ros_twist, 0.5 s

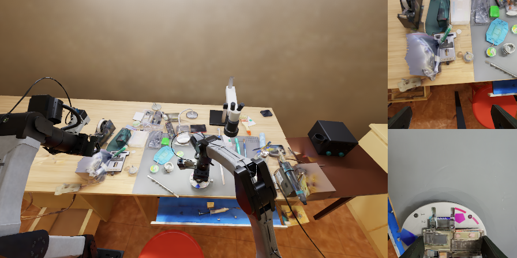R 365 -55 43, 0 12 -99, 100 -3 0, 64. L 276 358 304, 45 0 -89, 0 -100 0, 92. Camera -73 -43 798, 70 4 -71, 9 -100 3

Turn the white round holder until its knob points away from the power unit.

right_twist: {linear: {x: 0.000, y: 0.000, z: -0.001}, angular: {x: 0.00, y: 0.00, z: 0.00}}
right_gripper: {position: 0.060}
left_twist: {linear: {x: 0.000, y: 0.000, z: 0.000}, angular: {x: 0.00, y: 0.00, z: 0.00}}
left_gripper: {position: 0.092}
